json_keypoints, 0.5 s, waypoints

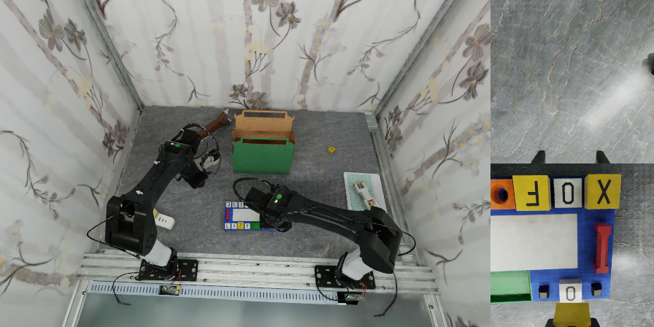R 159 -58 85, 15 -5 -99, 1 -100 5, 22. L 293 221 115, 11 -13 -99, -72 -70 2, 34. Camera -122 33 974, 50 2 -86, 4 -100 0
{"right": {"points": [141.5, -52.8, 203.7, 159.1, -37.7, 84.1, 159.4, -79.1, 86.1]}, "left": {"points": [280.5, 236.8, 233.7, 274.1, 202.2, 115.8, 312.5, 239.7, 115.0]}}

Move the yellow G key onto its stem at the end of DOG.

{"right": {"points": [138.7, -75.1, 194.5, 157.9, -66.6, 76.0, 158.5, -86.6, 76.3]}, "left": {"points": [280.4, 236.7, 233.7, 274.0, 202.2, 115.8, 312.5, 239.7, 115.0]}}
